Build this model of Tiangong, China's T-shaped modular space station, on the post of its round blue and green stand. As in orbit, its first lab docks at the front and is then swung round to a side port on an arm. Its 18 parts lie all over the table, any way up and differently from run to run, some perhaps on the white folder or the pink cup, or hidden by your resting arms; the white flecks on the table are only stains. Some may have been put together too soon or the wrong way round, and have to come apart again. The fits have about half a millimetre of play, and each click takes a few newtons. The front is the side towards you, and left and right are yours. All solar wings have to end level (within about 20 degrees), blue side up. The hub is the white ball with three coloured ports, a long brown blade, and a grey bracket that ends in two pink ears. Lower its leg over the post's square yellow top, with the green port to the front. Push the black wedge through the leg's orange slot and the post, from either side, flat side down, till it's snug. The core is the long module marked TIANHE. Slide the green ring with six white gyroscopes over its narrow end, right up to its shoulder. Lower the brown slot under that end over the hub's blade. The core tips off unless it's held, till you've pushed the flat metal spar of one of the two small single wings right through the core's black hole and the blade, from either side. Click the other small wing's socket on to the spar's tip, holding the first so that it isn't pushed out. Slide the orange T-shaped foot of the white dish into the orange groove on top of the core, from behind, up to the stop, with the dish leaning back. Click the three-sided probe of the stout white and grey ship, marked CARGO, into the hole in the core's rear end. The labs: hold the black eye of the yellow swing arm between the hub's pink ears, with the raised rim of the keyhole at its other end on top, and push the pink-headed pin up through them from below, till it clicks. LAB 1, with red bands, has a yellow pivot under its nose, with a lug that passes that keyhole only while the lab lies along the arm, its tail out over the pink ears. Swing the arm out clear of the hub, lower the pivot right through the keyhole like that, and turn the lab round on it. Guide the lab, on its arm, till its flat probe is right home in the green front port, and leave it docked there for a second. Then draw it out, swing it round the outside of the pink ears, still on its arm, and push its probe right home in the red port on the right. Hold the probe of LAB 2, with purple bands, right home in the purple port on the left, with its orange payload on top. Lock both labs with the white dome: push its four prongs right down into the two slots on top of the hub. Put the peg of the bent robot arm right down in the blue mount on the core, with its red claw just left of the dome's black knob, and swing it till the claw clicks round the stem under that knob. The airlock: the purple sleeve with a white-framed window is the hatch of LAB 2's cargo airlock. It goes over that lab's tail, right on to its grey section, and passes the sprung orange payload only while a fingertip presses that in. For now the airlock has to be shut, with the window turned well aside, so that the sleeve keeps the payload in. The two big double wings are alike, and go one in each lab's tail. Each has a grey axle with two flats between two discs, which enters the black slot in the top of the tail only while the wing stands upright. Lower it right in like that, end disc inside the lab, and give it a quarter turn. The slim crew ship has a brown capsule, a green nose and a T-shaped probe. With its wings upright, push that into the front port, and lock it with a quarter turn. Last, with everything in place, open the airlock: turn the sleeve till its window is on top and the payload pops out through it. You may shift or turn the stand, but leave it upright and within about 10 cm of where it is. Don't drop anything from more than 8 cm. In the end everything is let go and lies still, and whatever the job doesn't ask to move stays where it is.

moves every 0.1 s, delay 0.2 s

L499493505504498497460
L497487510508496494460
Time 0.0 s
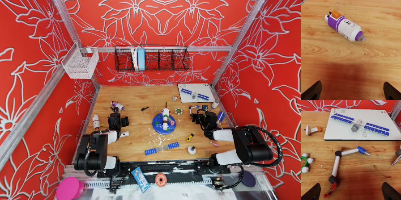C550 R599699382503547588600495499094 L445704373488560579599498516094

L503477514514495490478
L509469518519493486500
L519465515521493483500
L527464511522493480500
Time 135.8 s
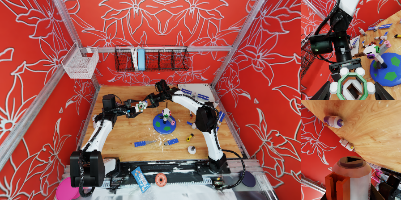C550 R492675385416554495542559431049 L490651363591517538517567427066

L500502502
L501502502
L502500502
L502498502
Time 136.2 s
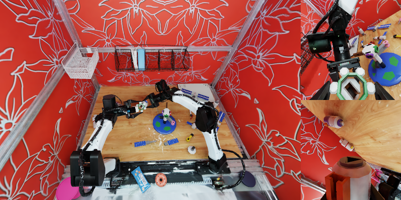C550 R492675385416554495542559431049 L490652363591519537517565426066

L501499504
L501500505502499502490
L501500505502498502490
L500499505503498502490
R500498500 L500498504503498502490
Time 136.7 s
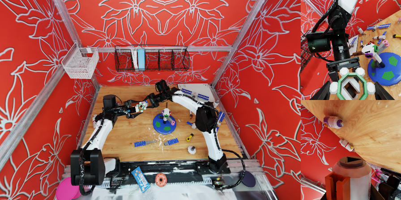C550 R492676385416554495542559431049 L490653363591519537517564425066

R500498500 L500498504503498502490
R500498500 L500498504503498502490
R500498500 L500498504503498501490
R500498500 L500498504502499501490
R499498499 L500498503
R499498499 L500499503
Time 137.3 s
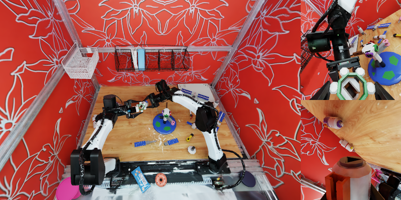C550 R492676385416554495542559430049 L490653363591519538517565426066

R499498499
R499498499
R499498499
R499498499
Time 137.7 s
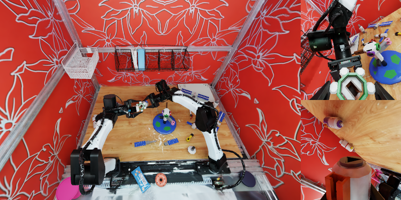C550 R492676385416554495542559430049 L490653364590520539517566427066

hold
R499498499
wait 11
L501501501500499500490
L501503504
L501504504
L501506506
L501509508
L501510508
R499499498 L501511509498498501490
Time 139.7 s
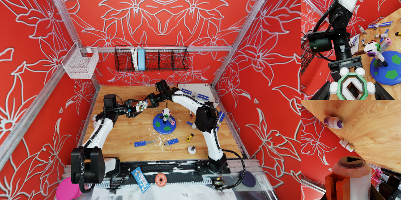C550 R493676385416554496541559430049 L490653365591519538517567427066

R498499496 L501513509497497501490
R497498496 L501513509497497501490
R497498494 L500500500500500500490
R496498494 L500500500
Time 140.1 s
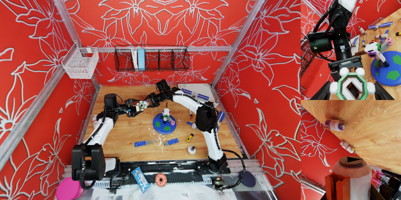C550 R493676387416555497541559430049 L491653366591517537516567428066

R496498493
R496498493
R496498494 L500503502
R496498494 L501505505
R496498494 L501507506498498501490
R496498494 L501509508
R496498494 L501511510498497501490
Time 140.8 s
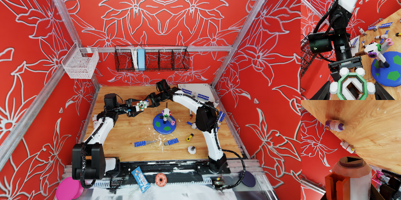C550 R494676387416555497541559430049 L491653366592517536516567428066

R496498494 L501512511498497501490
R497498495 L501513513498496502490
R499499498 L501511512499496502490
R499499497 L501512513498496502490
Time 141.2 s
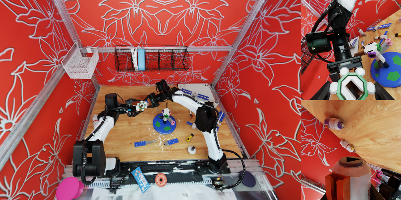C550 R493676386416554496541559430048 L491654367593516534515567427066

R498499496 L501514514498495502490
R497498495 L501516514497495502490
R497497494 L502516514497495502490
R496497493 L502517515497494503490
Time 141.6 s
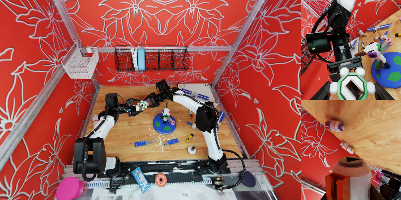C550 R494676387417555498540559430048 L492655368593515533515568428066

R495497491500497502490 L502519515496494503490
R494496490500497502490 L501519515496494503490
R493495489500496502490 L501520516495493503490
R491492489500496503490 L501519517496493503490
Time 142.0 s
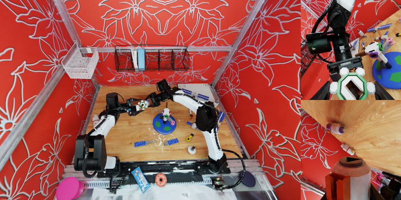C550 R495677388417556499540558429048 L492656369594514532514568428066

R490490488500495503490 L501519518496492503490
R490490487500495504490 L500500500500500500490
R489489486500494504490 L500500500
R488489485500494504490 L499501500
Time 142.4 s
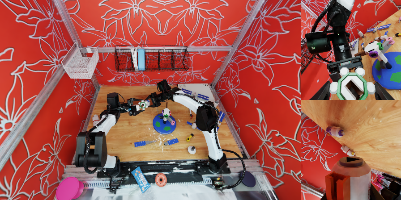C550 R496678389418557501539558429048 L493657371594513530514568428066

R488489485500494504490
R489489486500494504490
R489489486500494504490 L500501501497496503490
R489489486500494504490 L500500501494493505490
R489489486500494504490 L500501501495493505490
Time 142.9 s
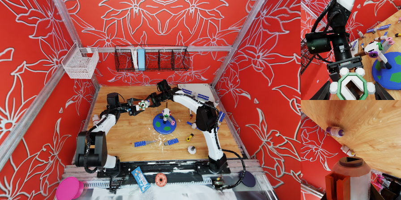C550 R496678389418557501540558429048 L493657370595513530514568428066

R490490487500494504490 L500501502496493505490
R491490489501495503490 L501505506497494504490
R492491490501496503490 L502508509498495503490
R492491491501496503490 L502509510498495503490
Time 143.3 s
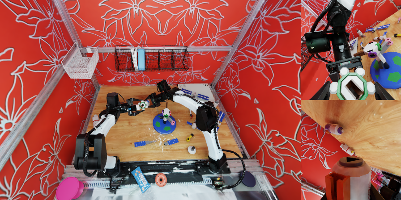C550 R495678388417556499540558429048 L493656369594515531514566426066

R492491491501496503490 L502511512499495503490
R492491491501496503490 L503513514499495503490
R492491491501496503490 L503513514499495503490
R491491490501496503490 L503515515498495503490
